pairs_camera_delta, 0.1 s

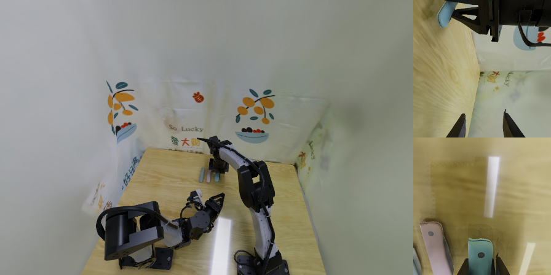R 63 193 913, 0 60 80, 99 9 -7, 23. L 66 271 730, 60 -44 66, 15 -75 -64, 35. Camera 838, 2 -67 -74

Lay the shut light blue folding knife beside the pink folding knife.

R: position x=-1 y=-2 z=+1 rotation rx=+0.5 ry=+0.0 rz=+0.1 grip=-12 | L: position x=+0 y=+0 z=+0 grip=+1
